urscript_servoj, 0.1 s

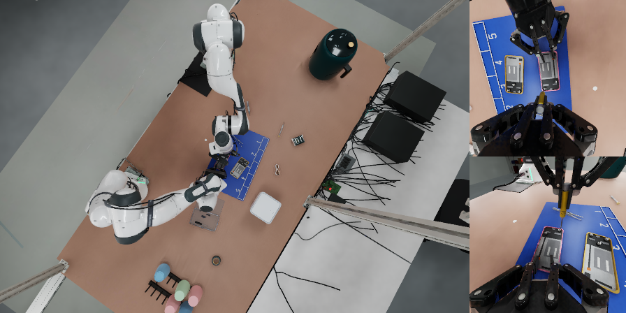R joints 1 33 34 -128 62 150 -138, 365 -105 20, -26 66 -71, 93 37 0, 30. L joints -59 27 2 -108 2 136 31, 372 7 104, 4 1 -100, -100 -2 -4, 14. Camera 513 -136 1423, -7 10 -99, 84 54 0
servoj([0.0229, 0.5745, 0.6016, -2.2398, 1.0790, 2.6126, -2.4012]) # right
rq_move(169) # right
servoj([-1.0218, 0.4638, 0.0412, -1.8915, 0.0406, 2.3797, 0.5488]) # left
rq_move(214) # left

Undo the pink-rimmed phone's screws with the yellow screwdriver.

servoj([0.0210, 0.5615, 0.6025, -2.2471, 1.0799, 2.6090, -2.3918]) # right
rq_move(170) # right
servoj([-1.0202, 0.4331, 0.0402, -1.8885, 0.0372, 2.3272, 0.5520]) # left
rq_move(255) # left
